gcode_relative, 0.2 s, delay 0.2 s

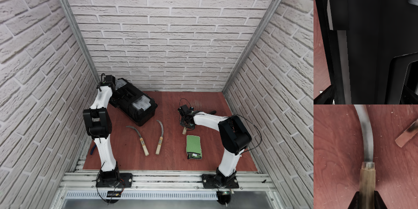R 369 -165 44, 39 -15 -91, -33 -94 1, 22. L 503 325 158, 40 -18 -90, 68 -60 42, 95. Camera -129 75 878, 64 -1 -77, 0 -100 2

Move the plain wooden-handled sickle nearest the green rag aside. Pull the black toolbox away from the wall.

T1 G91 G1 X-2.4 Y0.5 Z9.8 A0.0 B0.0 C0.0 S0.0
T2 G91 G1 X0.0 Y0.0 Z0.0 A-0.1 B0.0 C-0.2 S46.0
